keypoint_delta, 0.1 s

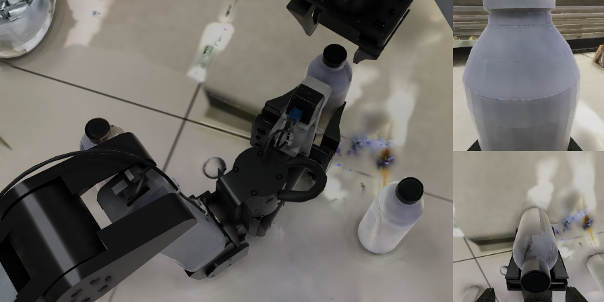R 120 573 398, -3 100 5, 83 5 -56, 58. L 118 696 392, 52 4 85, 85 1 -52, 53. Camera 751, 0 91 42, 100 0 0

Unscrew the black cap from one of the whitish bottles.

R498517503513505491498498487 L500500500466500521534500479
